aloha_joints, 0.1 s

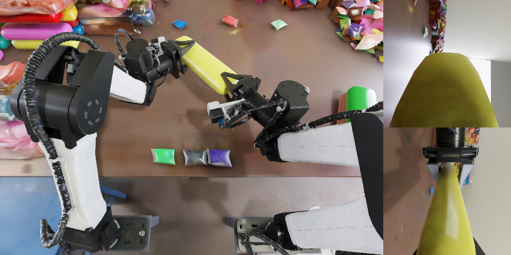R joints 5 96 24 65 -33 -93, 385 -89 154, 78 62 -10, 8 6 99, 33. L joints -11 129 66 63 41 -95, 522 6 140, 62 -78 -2, 9 5 100, 42. Camera 55 -1 549, 42 1 -91, 1 -100 0
[-0.189, 2.259, 1.147, 1.093, 0.713, -1.659, 0.45, 0.080, 1.684, 0.422, 1.141, -0.584, -1.631, 0.35]

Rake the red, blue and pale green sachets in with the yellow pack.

[-0.192, 2.253, 1.146, 1.079, 0.710, -1.657, 0.89, 0.078, 1.684, 0.423, 1.138, -0.585, -1.629, 0.00]
